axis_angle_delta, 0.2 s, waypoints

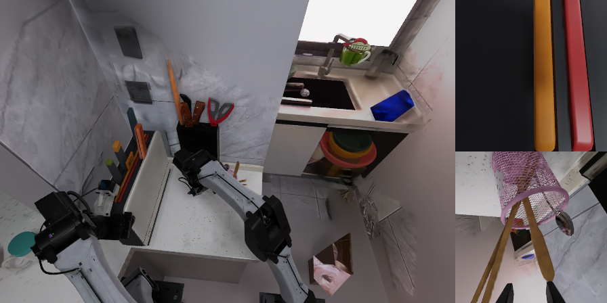R 377 20 176, 55 -45 -70, 79 55 27, 31. L 162 320 222, 54 1 -84, 4 -100 1, 80. Camera -50 -3 851, 62 3 -78, 9 -100 3

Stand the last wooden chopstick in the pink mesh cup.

right position: -1.2 -0.5 -0.2; rotation: -0.60 0.68 -0.42 3.9; gripper: 3.4
left position: 1.2 0.6 0.8; rotation: 0.48 -0.81 -0.33 7.5; gripper: 3.9
